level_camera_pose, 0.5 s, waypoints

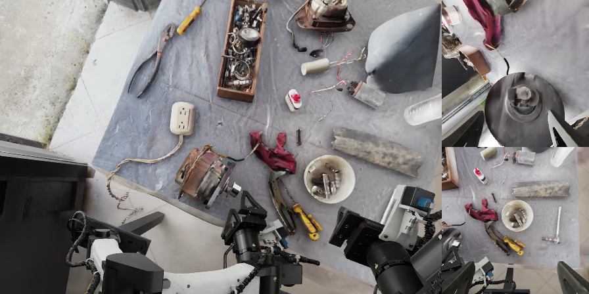R 269 548 -64, 16 88 45, 94 1 -35, 94. L 50 762 -46, -10 63 77, -37 69 -62, 73. Camera 870, 0 99 13, 100 0 0
R567637234516588545594501465094 L513691239490563577463569438073

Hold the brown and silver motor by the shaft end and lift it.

L512698245489563577466570438072
